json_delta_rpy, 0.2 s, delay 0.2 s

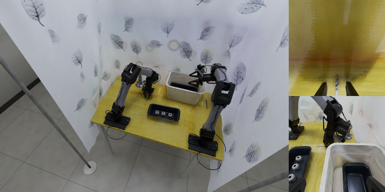R 365 -151 264, 0 94 -34, 100 0 2, 92. L 294 170 18, -26 -1 -96, 5 -100 0, 30. Camera -570 -74 998, 65 21 -73, 31 -95 0

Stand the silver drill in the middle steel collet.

{"left": {"position": {"x": 0.0, "y": 1.1, "z": 1.0}, "rotation": {"roll": 0.0, "pitch": 0.2, "yaw": 0.2}, "grip": 0.31}}
